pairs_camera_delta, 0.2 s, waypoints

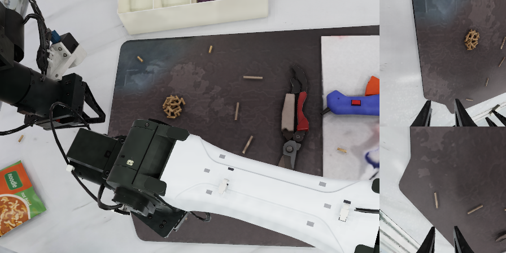R -17 111 662, 11 30 95, 60 -78 17, 26. L -161 -14 723, 54 30 79, 84 -14 -52, 29. Camera 719, -18 -39 -90

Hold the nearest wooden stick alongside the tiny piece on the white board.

R: position x=+1 y=+23 z=+23 rotation rx=-5.8 ry=+2.5 rz=-5.1 grip=-1 | L: position x=+4 y=+8 z=-8 rotation rx=-4.1 ry=+2.8 rz=+0.6 grip=-1
